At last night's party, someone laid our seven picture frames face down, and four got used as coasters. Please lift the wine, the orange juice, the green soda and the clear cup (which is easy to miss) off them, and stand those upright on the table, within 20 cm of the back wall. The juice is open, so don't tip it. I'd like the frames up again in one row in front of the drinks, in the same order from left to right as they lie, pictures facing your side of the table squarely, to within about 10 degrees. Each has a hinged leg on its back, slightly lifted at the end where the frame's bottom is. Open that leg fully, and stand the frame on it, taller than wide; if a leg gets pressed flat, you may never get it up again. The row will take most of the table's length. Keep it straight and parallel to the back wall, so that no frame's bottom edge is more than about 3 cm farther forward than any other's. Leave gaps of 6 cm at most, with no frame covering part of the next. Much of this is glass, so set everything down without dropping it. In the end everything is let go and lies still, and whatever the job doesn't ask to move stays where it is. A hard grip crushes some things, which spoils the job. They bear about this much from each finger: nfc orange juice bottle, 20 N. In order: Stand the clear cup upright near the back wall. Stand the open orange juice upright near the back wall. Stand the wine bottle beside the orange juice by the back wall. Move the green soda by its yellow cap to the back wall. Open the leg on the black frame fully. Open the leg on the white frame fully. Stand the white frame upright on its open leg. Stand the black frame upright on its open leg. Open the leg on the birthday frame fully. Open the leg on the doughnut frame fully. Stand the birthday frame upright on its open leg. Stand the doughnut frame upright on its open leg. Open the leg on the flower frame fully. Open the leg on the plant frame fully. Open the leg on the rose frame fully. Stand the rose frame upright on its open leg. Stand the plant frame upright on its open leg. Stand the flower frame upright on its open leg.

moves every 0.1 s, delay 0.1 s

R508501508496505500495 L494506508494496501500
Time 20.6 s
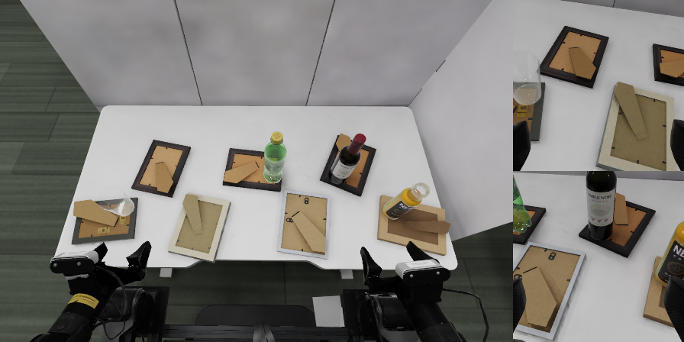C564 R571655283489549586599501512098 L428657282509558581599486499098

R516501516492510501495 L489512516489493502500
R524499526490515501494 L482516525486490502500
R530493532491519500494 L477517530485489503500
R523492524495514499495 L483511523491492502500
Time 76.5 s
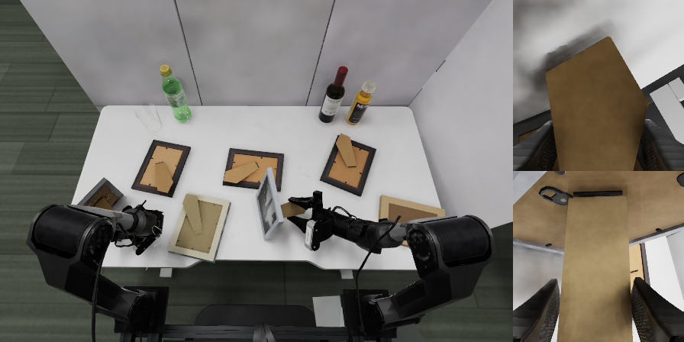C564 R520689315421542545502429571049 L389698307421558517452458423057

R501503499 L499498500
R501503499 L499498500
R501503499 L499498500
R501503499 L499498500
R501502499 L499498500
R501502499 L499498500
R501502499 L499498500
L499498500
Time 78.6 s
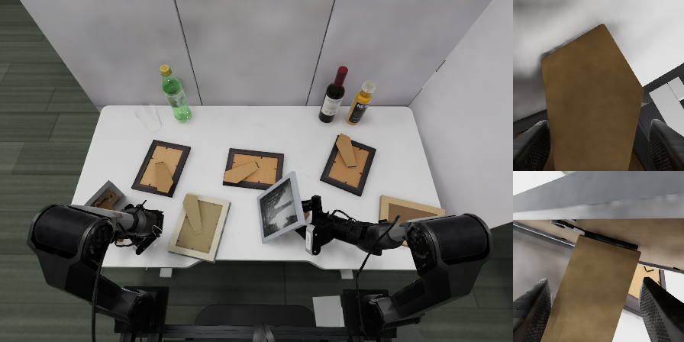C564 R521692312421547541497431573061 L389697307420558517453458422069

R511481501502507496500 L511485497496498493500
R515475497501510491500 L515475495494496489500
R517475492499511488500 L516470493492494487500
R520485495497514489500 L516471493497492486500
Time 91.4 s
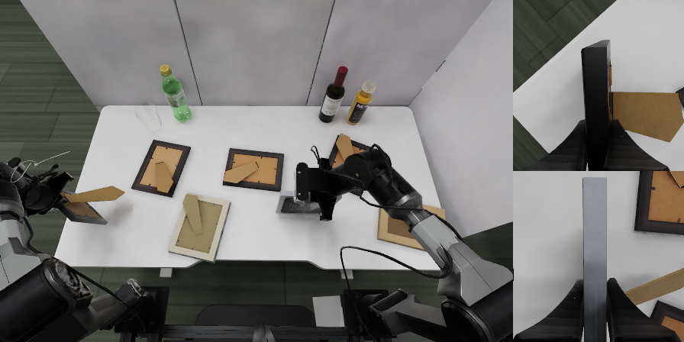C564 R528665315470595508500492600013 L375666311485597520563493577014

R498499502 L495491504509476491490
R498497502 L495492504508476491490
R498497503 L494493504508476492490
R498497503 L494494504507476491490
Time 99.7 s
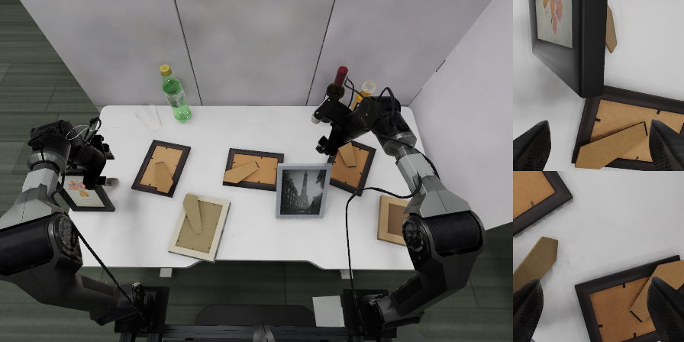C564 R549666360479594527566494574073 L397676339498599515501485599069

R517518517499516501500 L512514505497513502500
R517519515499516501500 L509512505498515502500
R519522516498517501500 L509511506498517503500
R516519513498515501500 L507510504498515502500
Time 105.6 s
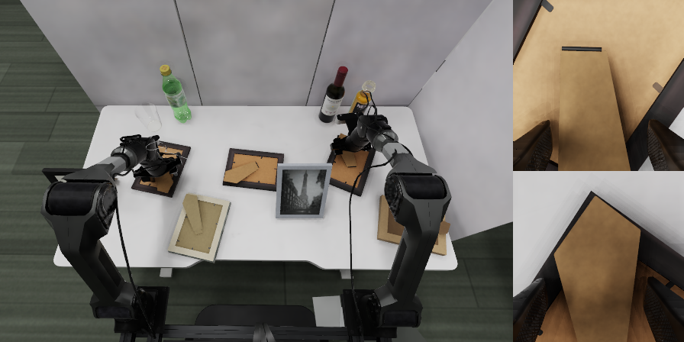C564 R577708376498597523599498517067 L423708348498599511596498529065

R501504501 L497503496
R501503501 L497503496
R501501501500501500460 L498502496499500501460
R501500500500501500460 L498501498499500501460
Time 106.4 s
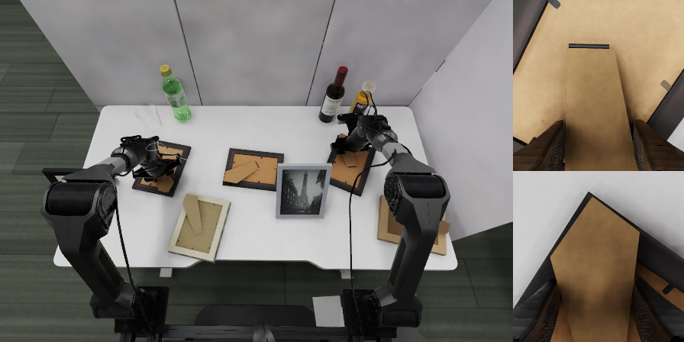C564 R577708376498597523599498516050 L423709348497599511596499529047

R500498498506500501490 L500500500497500499490
R500496497512500501490 L500500501495500498490
R500493497516500502490 L501497502491500497490
R500492497518499502490 L501495502489500496490
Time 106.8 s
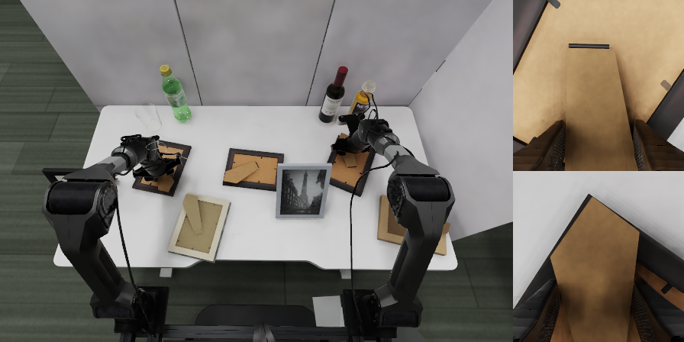C564 R577707376498595533599497515050 L423708349498600508596500529047

R499491497519499502490 L501495500489499496490
R500491497519499502490 L501495499489498496490
R500490496519499502490 L503495499490495496490
R500490495519499501490 L504495500491491496490
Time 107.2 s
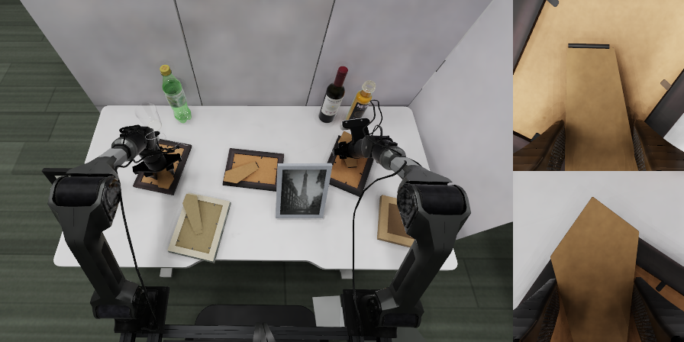C564 R577704375496587549599496515050 L423707349501600499595500530047

R500493497513500501490 L504494501490488495490
R501495498507500500490 L504493502489485495490
R500497499 L505494502491483496490
R500498499 L506495501494482497490
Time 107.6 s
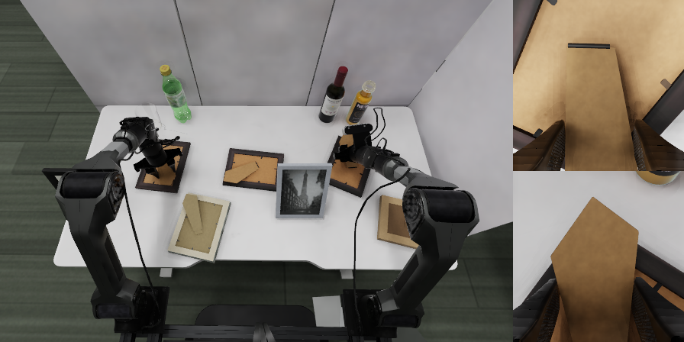C564 R577702374495580560599495515050 L425706351505599490591500541047

R500498499 L506496501497481497490
R500498499 L506497503499481498490
R500498499 L506497504499480498490
R500498499 L505496506499479498490
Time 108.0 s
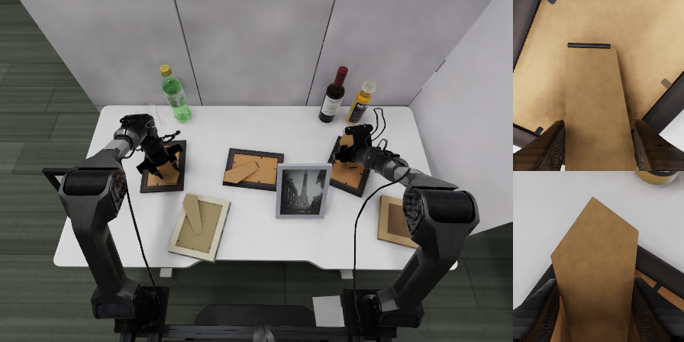C564 R577702374495580560599495515050 L427706351508599488582500557047

L505495508499479498490
L505494508498478497490
L505494508498478497490
L505494507499477497490
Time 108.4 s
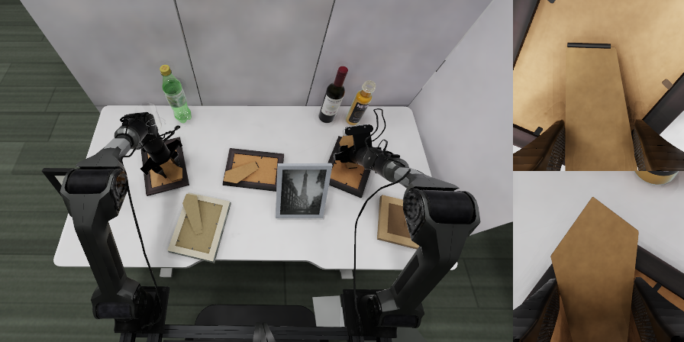C564 R578702373495579561599494515050 L429706354512599489565500576047

L504494508499477496490
L504493509499477496490
L503493510499476495490
L503492510499476494490
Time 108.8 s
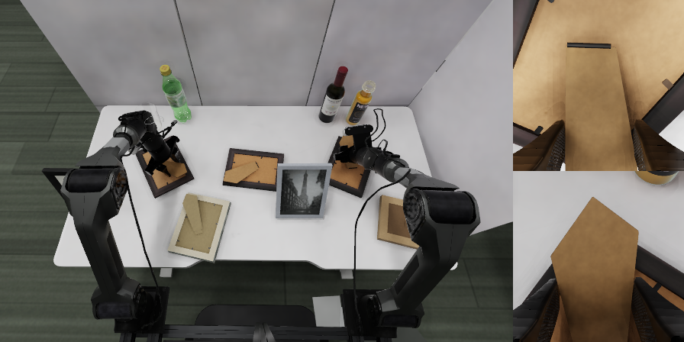C564 R578702373495579561599494515050 L430706356517598491544500590047

L502491511498476493490
L502490511498476491490
L502490510499479491490
L502491508499483491490
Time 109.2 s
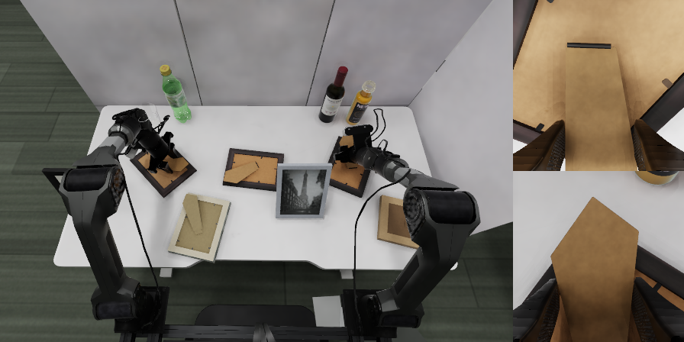C564 R578702373495579561599494515050 L430705359525597495520500598047

L502491507500486492490
L502491507500487492490
L501490507501487490490
L500489507501486488490
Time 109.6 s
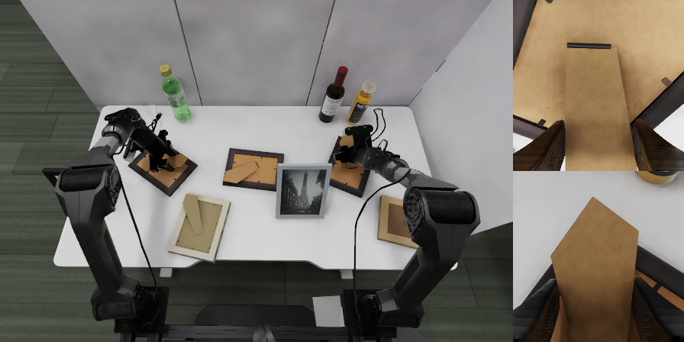C564 R578702373495579561599494515050 L430704361531595497507500600047

L498489507501486487490
L499489507501487486490
L498488506502487484490
L497488504503487482490
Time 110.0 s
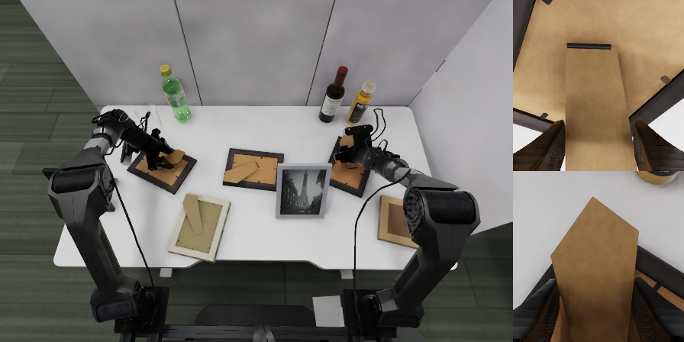C564 R578702373495579561599494515050 L428702363544590504489501599047

L497487503504488481490
L497487503505489482490
L498488503504492487490
L498489503504491489490
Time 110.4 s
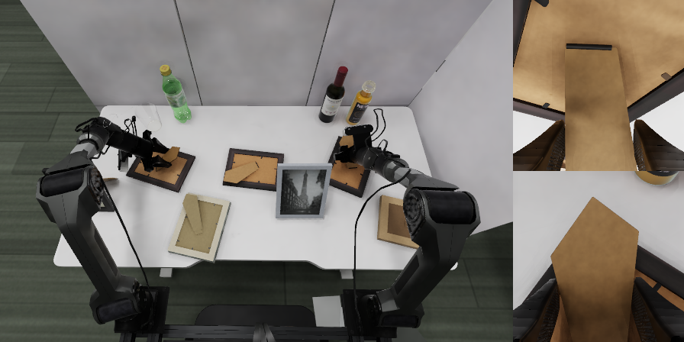C564 R578702373495579561599494515050 L426700363558580513477501597047

L498489503504490489490
L497489504505488489490
L496489504505487489490
L497490504504490492490
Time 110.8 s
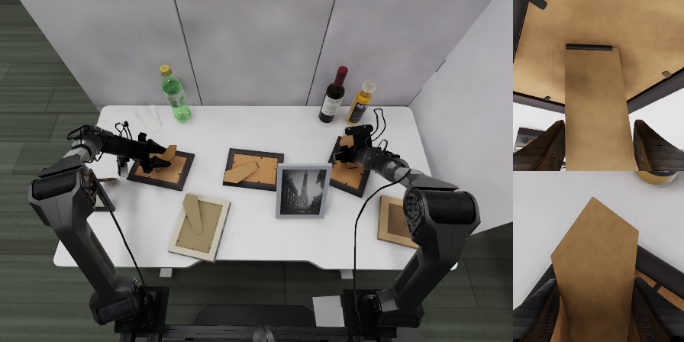C564 R578702373495579561599494515050 L425699363564574522466501594047

L498491504503494496490
L499491504502497498490
L498492503
L499492503
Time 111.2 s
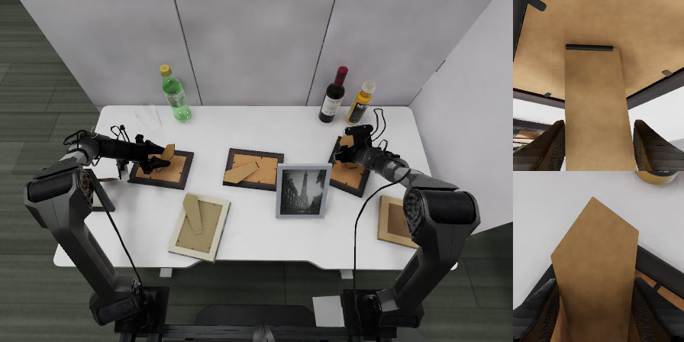C564 R578702373495579561599494515050 L425699364565572525462502593047

L499492503
L499492503
L499493503
L500493503
L501494502
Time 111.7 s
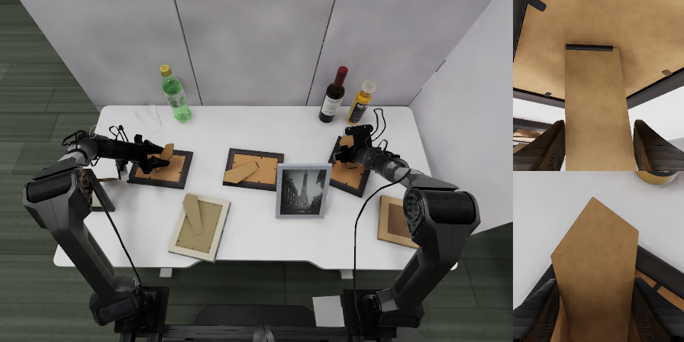C564 R578702373495579561599494515050 L424699364565571526460502592047

L501495502
L501496501
L501498501
L501498501
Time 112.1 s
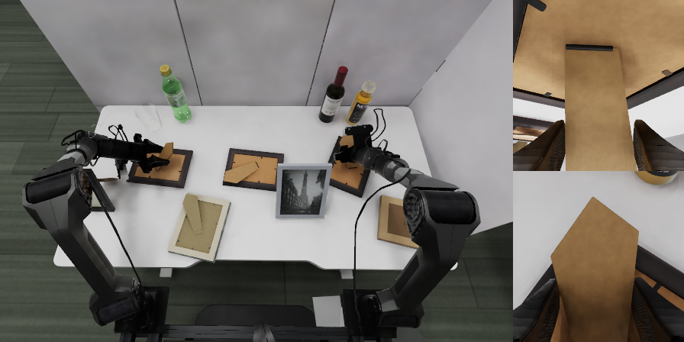C564 R578702373495579561599494515050 L424698364565571527460501592047

hold
hold
hold
hold
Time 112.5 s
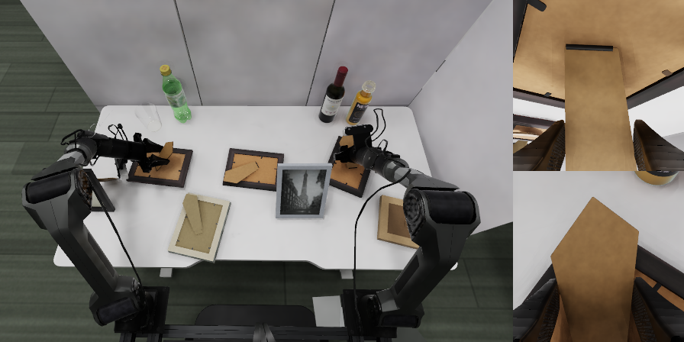C564 R578702373495579561599494515050 L424697364565571527461501592047

hold
R502497501499503503490 L502495499502502503490
R504494501499506505490 L503489499505503505490
R506490502498510509490 L504483498507505509490
R508486503498512511490 L505483496509506512490
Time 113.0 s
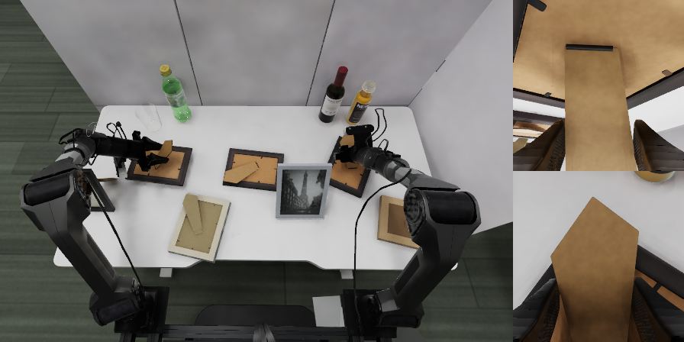C564 R578701373495580560599498511050 L425693365564571530462496592047

R510483503498514513490 L505483496511508514490
R510480503497516515490 L505483496512509516490
R510479502497517517490 L504485497514510517490
R510478501496517518490 L503486498514510518490
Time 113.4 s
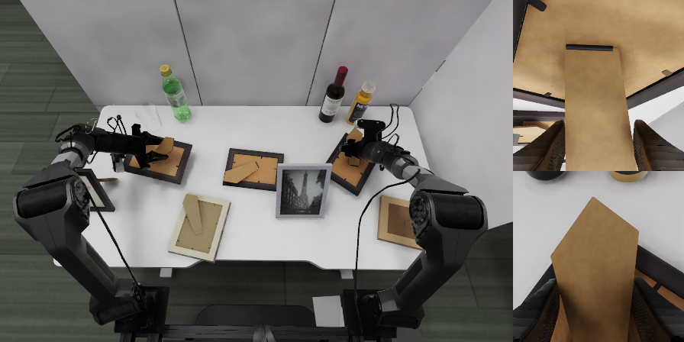C564 R582697374493580559599511496050 L427686363558574533471481594047

R509478499496516519490 L501489499515511518490
R508478498496516519490 L500490499515511518490
R506478497496516520490 L499492500515511518490
R506478497496515520490 L499493501514511519490
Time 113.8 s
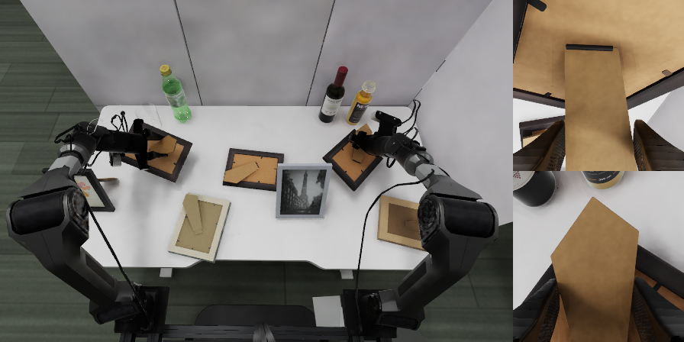C564 R585691373489581558593529478050 L429680362551577539487462592047

R504478496496514521490 L498495503515511519490
R504478495496513521490 L498497504515511519490
R502478495496512522490 L497499504515512520490
R500479495496512523490 L496499505514511520490
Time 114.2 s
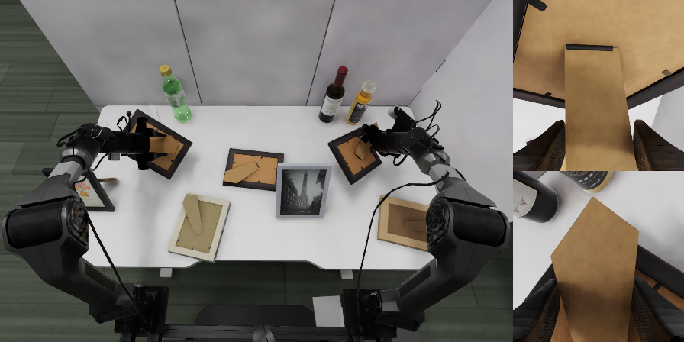C564 R588685371481580557580547462050 L431677362544578545505448585047

R498480495496511523490 L496500506514511521490
R496482495496510524490 L496501507514511521490
R495485496496509524490 L495503507514511522490
R494488497497508524490 L495503508514511523490
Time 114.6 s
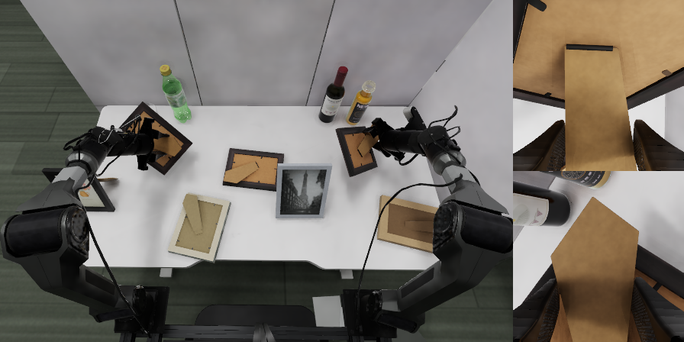C564 R588680369470576558561562450050 L431677362536578551526439575047

R492492500497508525490 L495504508514510523490
R491496502496507525490 L494505509514509524490
R490502504495507525490 L494506509514508524490
R489506505494507525490 L494506509514507525490
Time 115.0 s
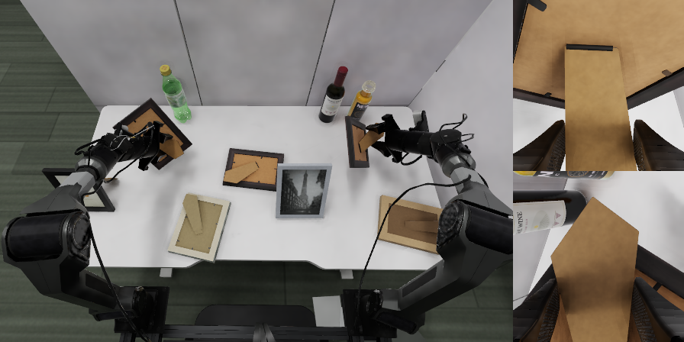C564 R587679369457567560536574443050 L432680363526577559549437561047

R489508506494508525490 L495507508514506525490
R490508508493508525490 L495507508514505526490
R490509508493509525490 L496506507515502526490
R490510507492508525490 L496506506516500525490
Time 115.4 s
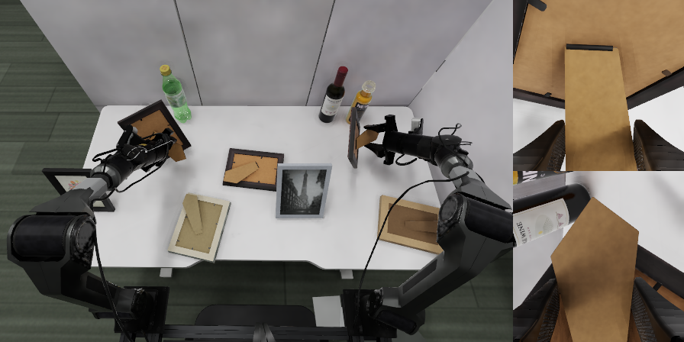C564 R585683371449560561511576436050 L433684364513573567565443550047

R490510506491508525490 L497505504517497524490
R490511504491508525490 L498506502518495522490
R491511502491507523490 L498506499517492518490
R491510500492505520490 L497504498516491513490
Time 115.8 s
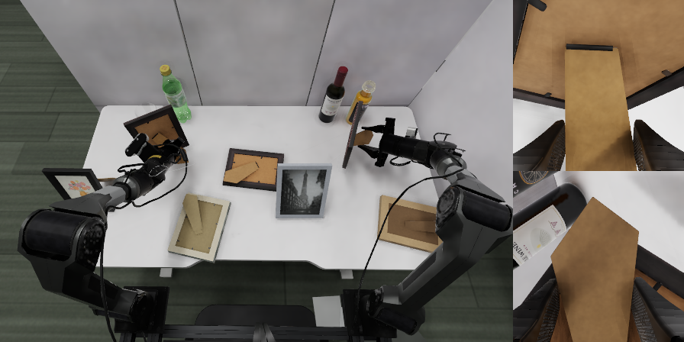C564 R583687373444554562490570430050 L434687363498564577575450543047

R492508498493503518490 L497501499514492510490
R492504497496501513490 L496499501511494507490
R493503496497500511490 L496499502509495506490
R493504495497500510490 L496500501508495506490
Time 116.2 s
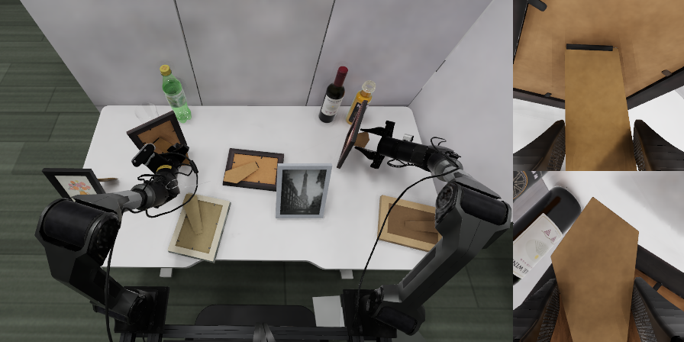C564 R583691373440550563477564427050 L434689362487554583574450544047

R492506493496500511490 L496501500507495506490
R492507492495501512490 L496502499507495505490
R492506493496500511490 L496501500507496505490
R493503494497499509490 L496499501506497505490
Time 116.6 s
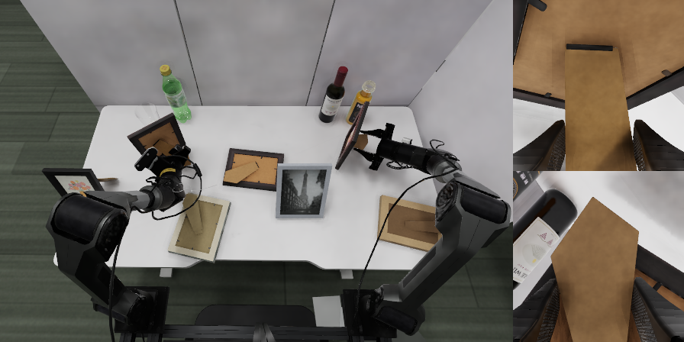C564 R582693372439549563472561426050 L434691362482551584573449546047

R493500495498499507490 L496497501504499505490
R493499496499499506490 L496496501504500504490
R492499496499498506490 L497496501503500504490
R493498496499498506490 L497496501503500505490
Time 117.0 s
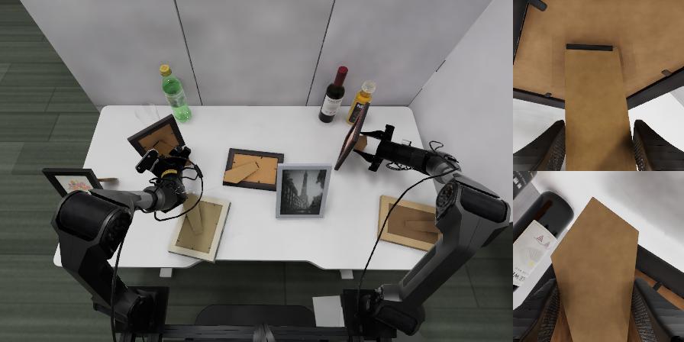C564 R582694371438548562471559425050 L434691362480549585572449547047

R494499497499499505490 L498496502503501504490
R496500498499500503490 L499497501502501503490
R498500499
hold
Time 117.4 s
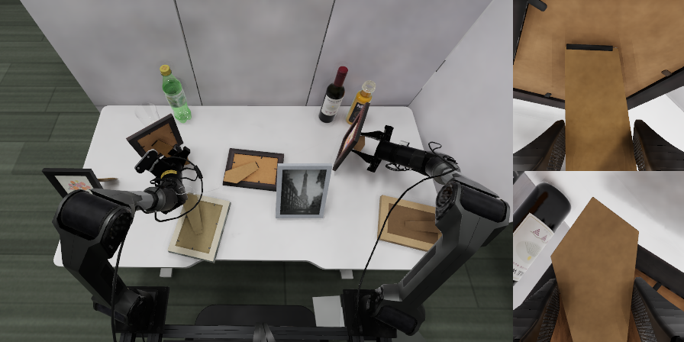C564 R581693371436546561469557424050 L433690362479547586573449545047

hold
hold
R499508500500499500490 L500508500
R498515501 L500515500
R499518501 L500518500
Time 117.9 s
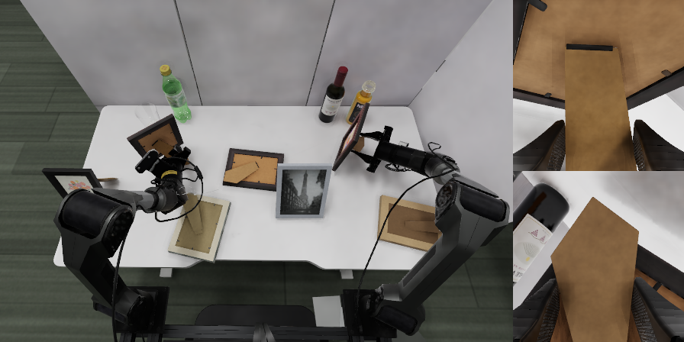C564 R580695370435546561468556424050 L433693362479546586575451544047

R500516501 L500516500
R502512501 L500512500
R502509500 L500509500
R505507499501502499490 L501506499501501500490
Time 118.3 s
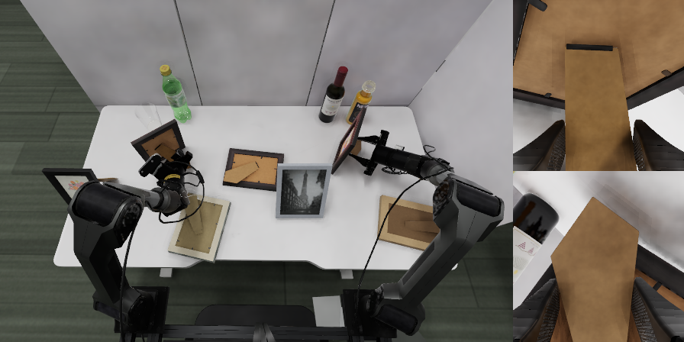C564 R580700370434545560468556424050 L433697362479546586575451544047

R508506498501505499490 L502505497
R508505499500505499490 L502505496500502500490
R509504499500506498490 L502506495499503499490
R511504498500506497490 L503507494499503499490
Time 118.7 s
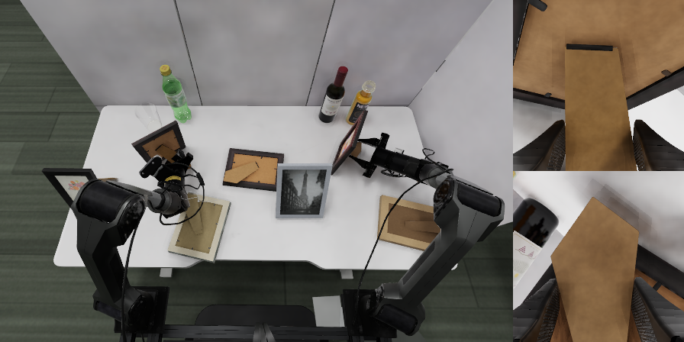C564 R580701370436544563465556425050 L434698362481544587576451542047

R511505498500505497490 L502506495
R511504499499505496490 L500506496
R510504499499504496490 L499506496498500499490
R509504500499503496490 L499506496
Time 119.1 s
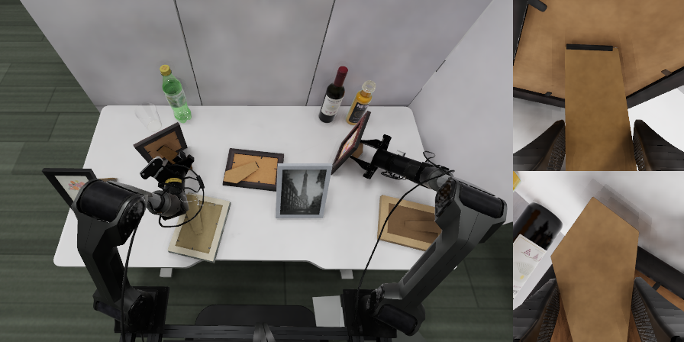C564 R581701369438543565461555426050 L434698361483544588577450539047

R508504500499503496490 L499506496
R507504500499502496490 L499505497
R507504500499502496490 L499505497
R507504500499502497490 L499505497
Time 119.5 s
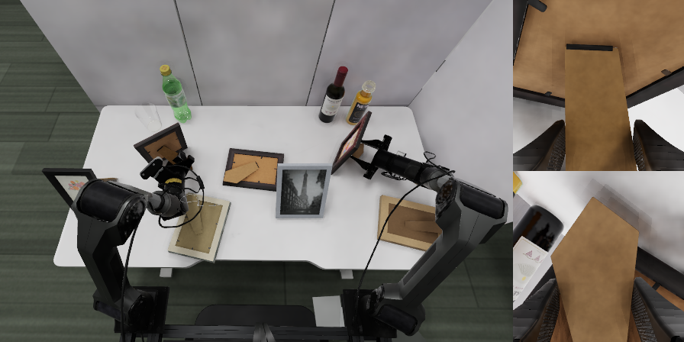C564 R582701369439544566461556427050 L435698361483544588578450539047

R506504500500502497490 L499505497
R504504500 L499505497
R502504500 L499504498
R502503500 L499504498
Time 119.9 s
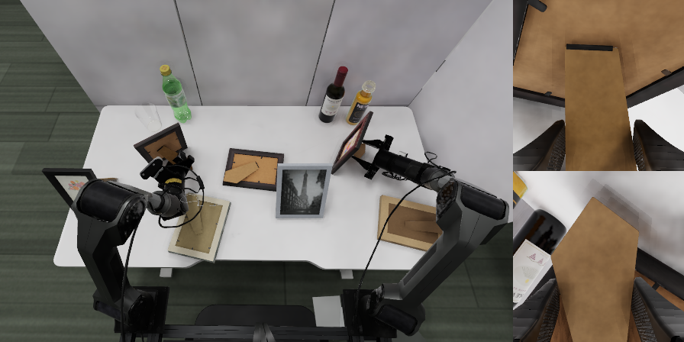C564 R583701369440545567460556427050 L435698361483544588578450539047

R501503500 L500504498
R501503500 L500504498
R501503500 L500503498
R501503500 L500503498
R501502500 L500503498
L500503498
L500503498
L500503499
L500502499
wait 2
R500501500500499499514 L500501500499500500515
R500501500500499499513 L500501500499500500515
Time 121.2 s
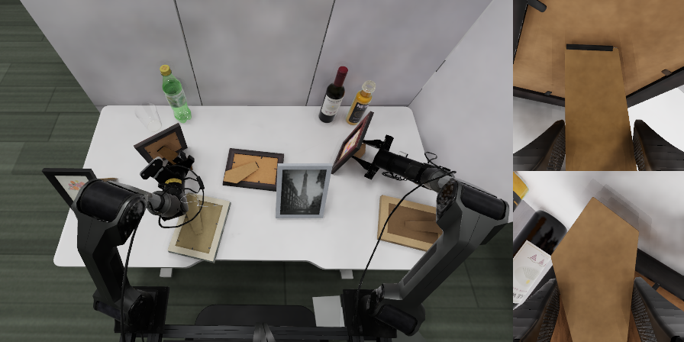C564 R583701369441545567460556428051 L435698361484544588578451539048

R500500500500499500510 L500501500499500500512
R495496499499499504500 L499491505504500502500
R494494500500499504500 L499488507506500502500
R494493500500499504500 L499488507505500501500
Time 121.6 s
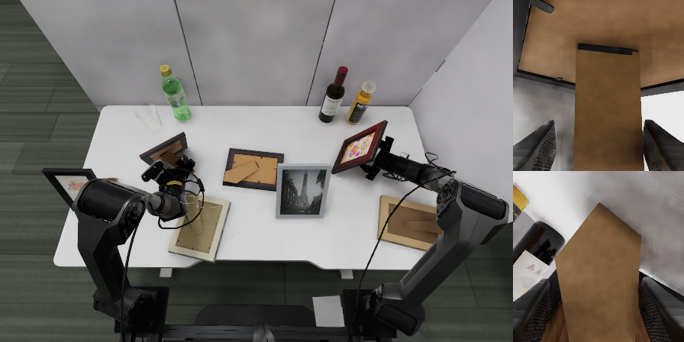C564 R585703369443547567462557427061 L435702359484549586577452541060

R495494500500499503500 L499491506504500501500
R501488496499502499500 L502487498500502499500
R507483492497504495500 L503480492496504497500
R511475488495507491500 L504474486491507495500
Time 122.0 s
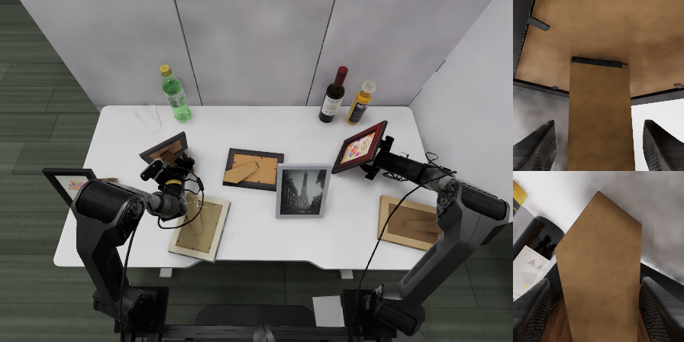C564 R584700368443547567461556427061 L435697359486547587577450540060

R514472487493510488500 L504473481487509494500
R514476489491511494500 L504477481488511495500
R512483490488511502500 L504481482490512496500
R514482489489507502500 L506486484491513498500
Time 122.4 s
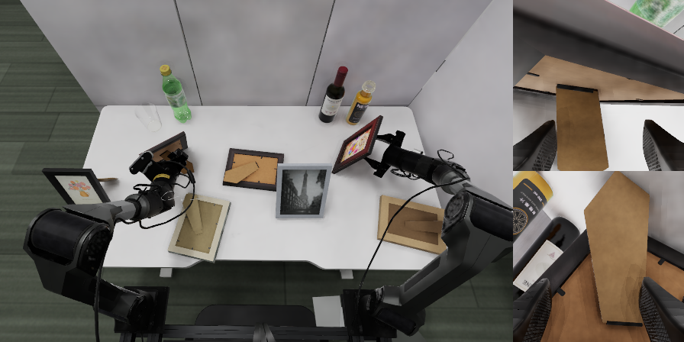C564 R588691364452556567457552426061 L435687355496556582576448539060

R519474488492503498500 L508488485492514500500
R520472491496500495500 L507491488493512500500
R516472493501496491500 L508489490493512501500
R513475493504491487500 L510486491492512502500
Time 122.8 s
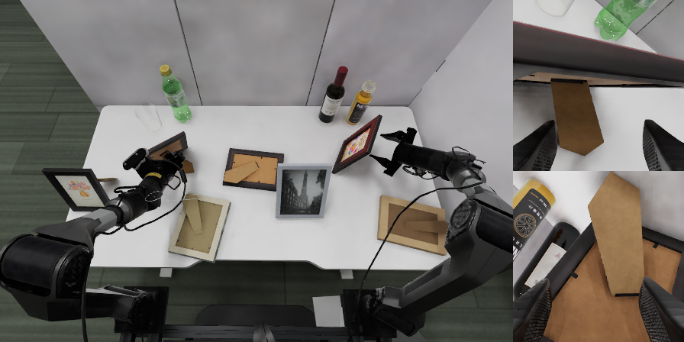C564 R593684361454562564457548423061 L437684351506562578580451533060

R510476494506488483500 L511483492492513504500
R509477495507486482500 L511483492492514505500
R507479496508485481500 L510484492491514506500
R505480497508485481500 L509485491491514507500
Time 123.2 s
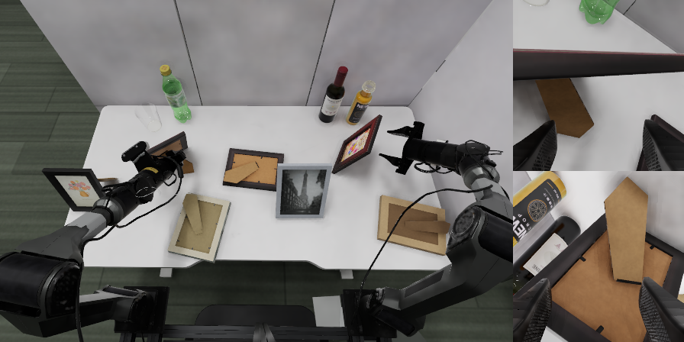C564 R596676359457567561479558421061 L440678349515569571586456524060

R503481497508485481500 L507486491491513509500
R501481498507484482500 L505486491491512509500
R498482498506483482500 L504486491492511510500
R496483499506483482500 L504486491492511510500
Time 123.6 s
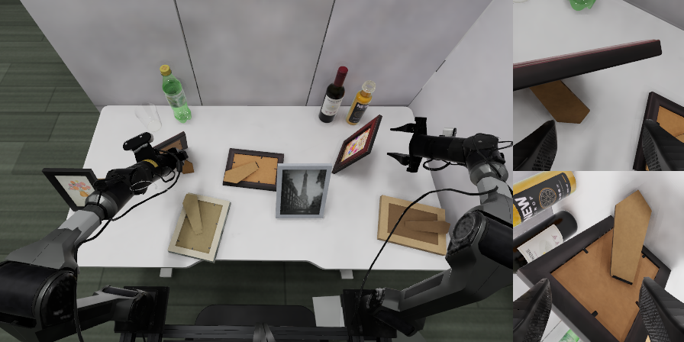C564 R598672358460571558501564423061 L442674347517576563592465517060

R494484499505483481500 L503487491493512511500
R493484500505483481500 L503487491493512512500
R491485500504483481500 L502486491493514515500
R490486500504483482500 L501485492492515517500
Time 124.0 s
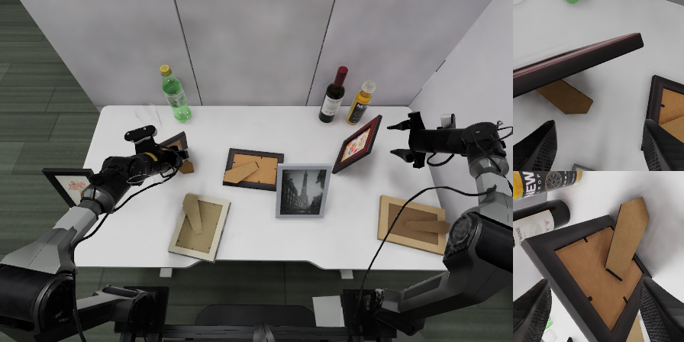C564 R596667358464577552531563428061 L442670345515582555597478507060

R489487501503483482500 L498485494492516519500
R489487501503482482500 L497487495492516519500
R489487502503482482500 L495492497492517520500
R489488502503482482500 L494495498492517520500
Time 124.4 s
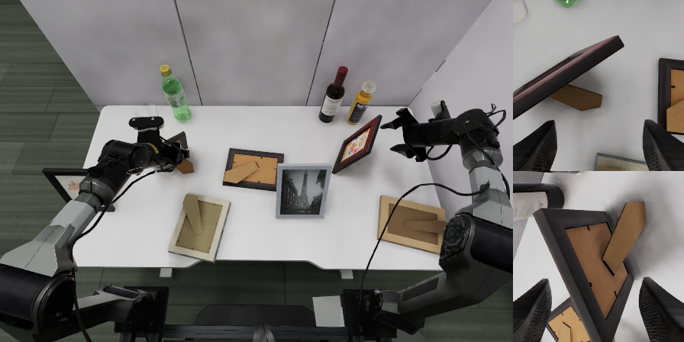C564 R593664359468583546552556436061 L442665345509587549600494492060

R489489502504482483496 L493496499493518521500
R490490502505481484500 L493496501493518520500
R492491502505481485500 L493496502493518520500
R493490502505482486500 L492497503493518520500
